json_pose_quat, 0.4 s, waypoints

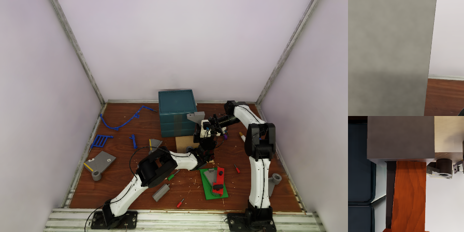R 438 -129 111, -9 87 -49, -100 -9 1, 30. L 428 -100 159, 99 11 2, 11 -99 2, 22. Camera -110 35 874, 64 1 -77, 2 -100 0
{"right": {"position": [0.438, -0.129, 0.111], "rotation": [0.336, -0.635, 0.584, 0.377], "gripper": 0.030}, "left": {"position": [0.428, -0.100, 0.159], "rotation": [0.034, -0.699, -0.044, -0.712], "gripper": 0.022}}

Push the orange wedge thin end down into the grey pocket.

{"right": {"position": [0.440, -0.130, 0.114], "rotation": [0.306, -0.647, 0.589, 0.376], "gripper": 0.000}, "left": {"position": [0.427, -0.101, 0.155], "rotation": [0.032, -0.702, -0.037, -0.710], "gripper": 0.000}}
